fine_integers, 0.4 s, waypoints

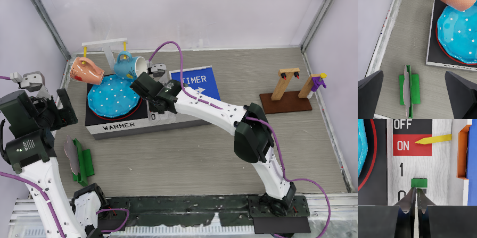R 345 98 153, 70 12 -70, 14 -99 -3, 0. L 216 387 304, 84 23 -50, 25 -97 -1, 87. Camera -193 7 938, 51 2 -86, -1 -100 -3
34488,9802,15286,-28179,-1789,-11707,0,21607,38672,30354,-25865,-3269,-14919,8699

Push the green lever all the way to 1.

35098,9795,13454,-28479,-1962,-11660,0,21628,38663,30356,-25875,-3263,-14920,8800
